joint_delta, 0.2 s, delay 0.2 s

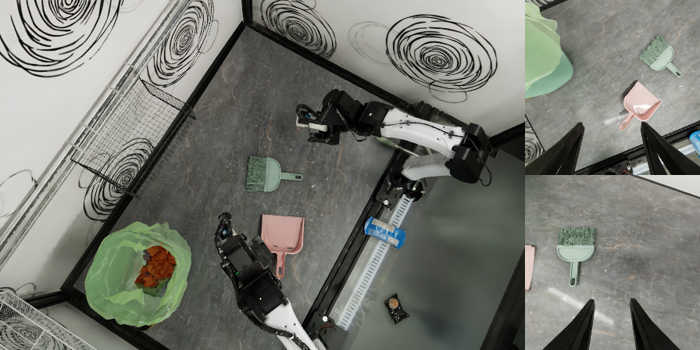R joints 0 75 51 -34 -14 -20, 325 -262 144, 51 24 -82, 42 -91 -1, 46. L joints -24 89 92 -71 1 -1, 318 162 248, 33 -17 -93, -40 -92 2, 75. Camera 282 127 1224, 10 -17 -98, -86 -51 0

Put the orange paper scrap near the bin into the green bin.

R500500500500500500501 L499508504506494502501
